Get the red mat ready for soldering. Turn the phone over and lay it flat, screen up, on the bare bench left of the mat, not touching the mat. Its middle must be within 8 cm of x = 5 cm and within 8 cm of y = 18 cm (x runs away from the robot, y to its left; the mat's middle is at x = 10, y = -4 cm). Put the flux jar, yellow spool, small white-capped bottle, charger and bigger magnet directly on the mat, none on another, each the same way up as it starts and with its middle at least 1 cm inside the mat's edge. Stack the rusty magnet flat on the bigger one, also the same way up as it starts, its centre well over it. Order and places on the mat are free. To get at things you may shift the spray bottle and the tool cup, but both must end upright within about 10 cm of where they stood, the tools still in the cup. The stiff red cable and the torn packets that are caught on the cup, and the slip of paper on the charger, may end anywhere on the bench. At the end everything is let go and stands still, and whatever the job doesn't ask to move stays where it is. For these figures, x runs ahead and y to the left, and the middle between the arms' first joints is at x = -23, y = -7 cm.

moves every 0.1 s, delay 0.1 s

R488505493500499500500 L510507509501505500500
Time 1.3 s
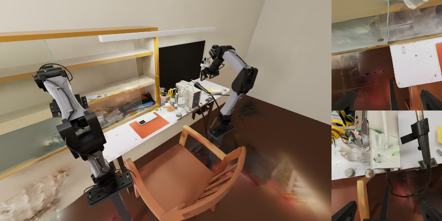C535 R579599498477590537587502549092 L386597385473588538585503553092

R475510486501498500500 L519514519502510500500
R465514480501497500500 L527518527503514501500
R476506486503500501500 L520506522506510503500
R478503489505502502500 L518501523508510504500
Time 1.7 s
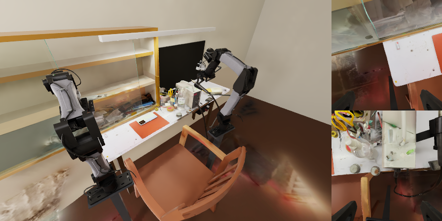C535 R570604493475591532583503556092 L393605390480591537590502544092

R476504489505503502500 L519501526509510503500
R468509484505501502500 L526507530509513502500
R476505489504502502500 L520504525508510502500
R477504491505504503500 L520503525509510501500
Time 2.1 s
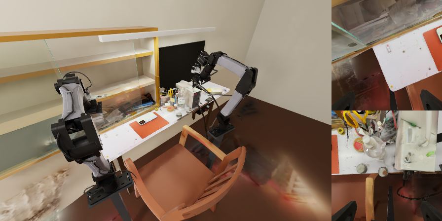C535 R561608487474591532581502559092 L400610396484590541595503532092

R475504491505504503500 L522502528510511501500
R468508485505502503500 L528507532510514500500
R476504490504502503500 L523502526509511500500
R476505492504503503500 L523501528510511500500
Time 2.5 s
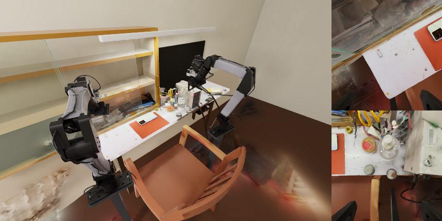C535 R552611481473591533579501562092 L406615403488589544598503520092

R473507492504503502500 L525504531510513499500
R465513487504502501500 L531510535509516499500
R473512492503502501500 L524506528508513498500
R474512493503503501500 L524507531508514498500
